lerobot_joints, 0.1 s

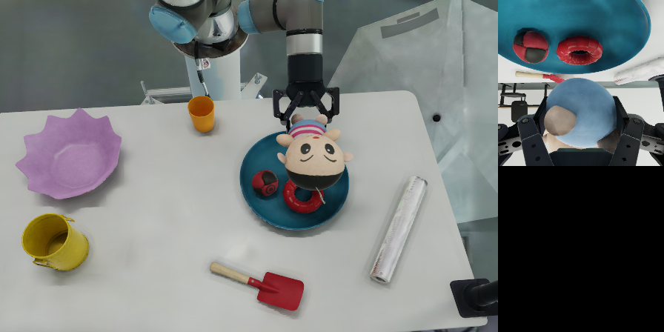R joints 180 -97 -148 5 45 230, 318 397 132, 70 36 -61, -45 89 1, 75. Camera 792 470 887, -42 -18 -89, -41 91 1
{"j1.pos": 179.7, "j2.pos": -96.8, "j3.pos": -147.9, "j4.pos": 5.3, "j5.pos": 45.5, "j6.pos": 230.4, "grip.pos": 85}

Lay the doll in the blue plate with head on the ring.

{"j1.pos": 179.8, "j2.pos": -98.1, "j3.pos": -148.4, "j4.pos": 6.8, "j5.pos": 45.4, "j6.pos": 230.6, "grip.pos": 39}
